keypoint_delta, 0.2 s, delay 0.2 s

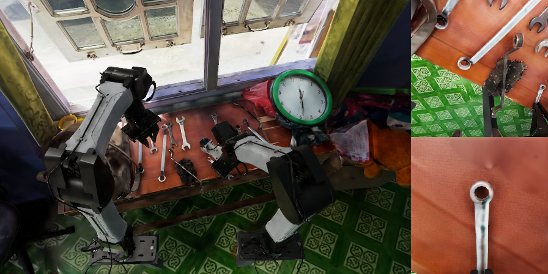R 71 834 368, -15 98 14, 67 0 74, 7. L -165 662 380, 13 98 -12, 68 0 73, 23. Camera 848, 1 86 52, 100 -1 0

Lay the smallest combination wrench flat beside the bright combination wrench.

R524436510506500507498500496 L500500500503500503497500497
